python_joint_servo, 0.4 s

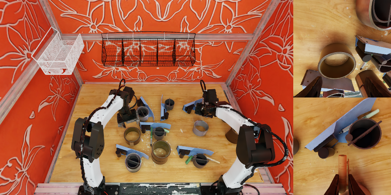R joints 6 100 70 -30 2 20, 429 -261 88, 50 3 -87, -21 -97 -15, 16. L joints -20 108 90 -72 11 -31, 324 157 110, -5 -19 -98, 22 -96 18, 71. Camera -126 68 894, 64 0 -77, 0 -100 0
right.servo_j([0.107, 1.748, 1.228, -0.525, 0.033, 0.351])
right.gripper.move(0.016)
left.servo_j([-0.344, 1.878, 1.574, -1.252, 0.196, -0.550])
left.gripper.move(0.071)

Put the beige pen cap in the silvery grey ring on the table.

right.servo_j([0.126, 1.723, 1.380, -0.906, 0.047, 0.498])
right.gripper.move(0.000)
left.servo_j([-0.388, 1.872, 1.562, -1.036, 0.092, -0.259])
left.gripper.move(0.092)
